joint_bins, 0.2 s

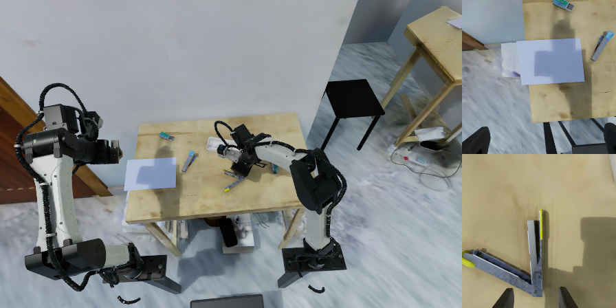R joints 32 110 78 -41 -9 -29, 342 -68 67, 16 28 -95, 88 -48 1, 36. L joints 12 77 98 -83 7 11, 276 348 318, 47 -2 -88, -2 -100 1, 94. Camera -166 -30 959, 55 -1 -84, -5 -100 -2

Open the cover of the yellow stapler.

129 133 125 136 128 129 90 128 128 128 128 128 128 255
